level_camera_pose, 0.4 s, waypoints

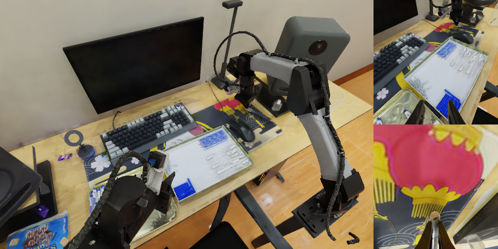R 279 610 621, 26 97 3, 64 -19 74, 10. L -54 476 221, 38 43 82, 91 0 -42, 31. Camera 644, 0 77 64, 100 0 0
R570653405526597503564481574010 L487619305538543582591500458031

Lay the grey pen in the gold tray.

R569649406524597505565480574006 L487619305538543582591500458032
